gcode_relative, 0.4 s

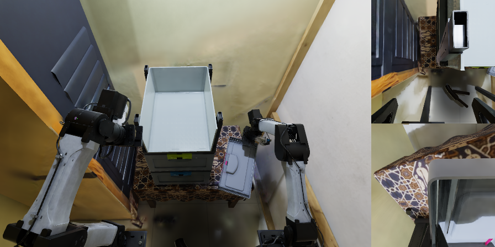R 524 -279 160, 25 12 -96, -93 31 -20, 6. L 277 267 558, 45 2 -89, 1 -100 -2, 95. Camera -94 55 1103, 62 1 -78, 0 -100 -1

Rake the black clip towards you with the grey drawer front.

T1 G91 G1 X10.3 Y19.8 Z95.1 A-5.7 B-17.4 C5.5 S0.0
